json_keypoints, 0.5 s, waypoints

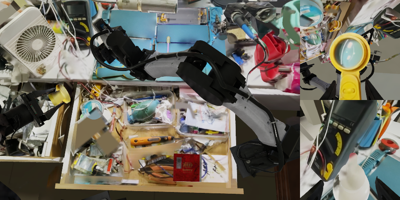R 539 75 41, 84 40 -36, 43 -90 1, 80. L 348 252 122, 38 -83 -42, 86 15 48, 44. Camera -1 2 863, 31 -1 -95, -32 -94 -9
{"right": {"points": [438.0, 27.4, 84.8, 517.6, 120.2, 40.7, 560.5, 30.1, 41.4]}, "left": {"points": [302.5, 351.2, 171.5, 375.4, 256.8, 137.0, 320.5, 247.0, 106.4]}}

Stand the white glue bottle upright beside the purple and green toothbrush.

{"right": {"points": [438.3, 27.8, 85.4, 522.8, 110.1, 41.3, 555.9, 40.8, 42.2]}, "left": {"points": [302.1, 351.0, 171.8, 356.1, 253.4, 126.4, 338.9, 250.4, 116.7]}}
